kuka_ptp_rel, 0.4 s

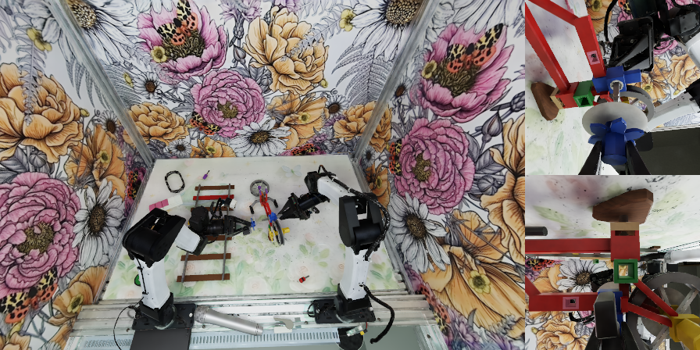R joints 8 116 81 -67 -60 77, 316 -110 122, -21 84 -50, -97 -24 0, 15. L joints -23 114 32 75 64 -70, 279 23 119, 6 -100 -5, -23 -6 97, 20. Camera -98 -26 885, 63 -1 -77, -3 -100 0

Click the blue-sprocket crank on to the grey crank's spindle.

R: PTP_REL {A1 0.00, A2 -0.03, A3 -0.03, A4 0.05, A5 0.01, A6 0.03}
R: GRIP(0.0)
L: GRIP(0.0)
